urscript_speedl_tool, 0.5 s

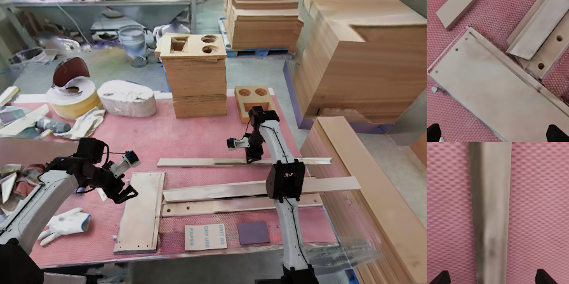R 177 788 604, -14 99 8, -3 -8 100, 73. L -279 692 388, 37 88 31, 67 -2 -75, 95. Camera 858, 2 76 65, 100 -3 0

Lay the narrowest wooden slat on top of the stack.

speedl(in_tool([-0.008, 0.000, 0.055, 0.07, 0.00, 0.01]), a=5) # right
rq_move(62) # right
speedl(in_tool([0.000, 0.000, 0.000, 0.00, 0.00, 0.00]), a=5) # left
rq_move(1) # left
